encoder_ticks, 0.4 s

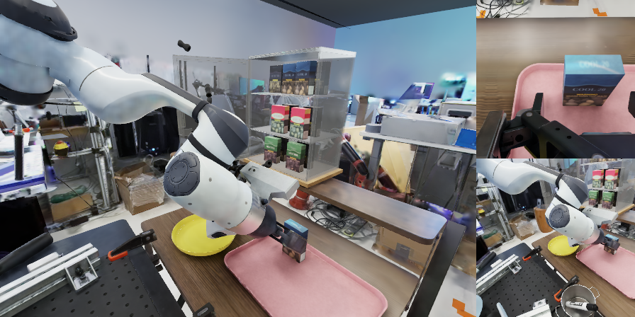R joints 65 71 -62 -131 155 131 78, 604 -69 74, 74 1 -67, 1 -100 0, 86. Camera 230 -364 427, 58 75 -32, 79 -61 0
2792,2858,1344,558,3813,3534,2931,86

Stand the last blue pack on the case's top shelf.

2735,2892,1375,641,3820,3567,2937,53
